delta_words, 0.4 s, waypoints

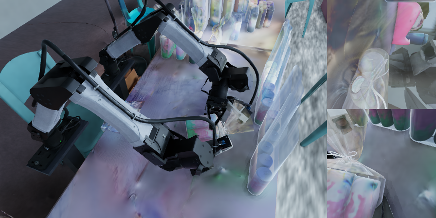R 105 589 328, 67 61 42, 27 33 -91, 0. L 110 554 394, -30 34 -89, -2 -94 -35, 68. Camera 606, -6 75 66, 100 8 0

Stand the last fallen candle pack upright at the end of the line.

R down 1 away 1 tipaway 0 L right 1 close 42
